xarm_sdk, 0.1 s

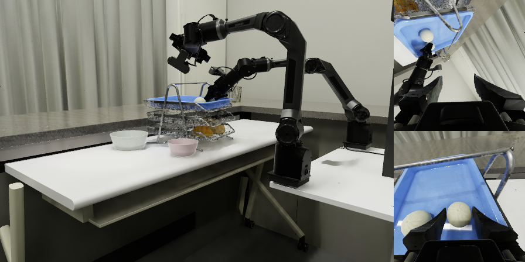R 524 22 196, 78 10 -62, 8 -99 -7, 51. L 442 239 376, 71 -67 -20, 66 54 53, 71. Camera -384 1097 301, 66 -73 -18, -74 -68 0
right.set_servo_cartesian([524.4, 21.7, 195.5, -173.5, -51.3, -0.7])
right.set_gripper_position(436)
left.set_servo_cartesian([442.1, 238.8, 376.1, 110.8, 55.6, 64.0])
left.set_gripper_position(602)

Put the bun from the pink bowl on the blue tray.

right.set_servo_cartesian([529.5, 14.2, 194.2, -179.3, -53.1, 3.9])
right.set_gripper_position(394)
left.set_servo_cartesian([442.2, 238.7, 376.1, 110.8, 55.6, 64.0])
left.set_gripper_position(613)
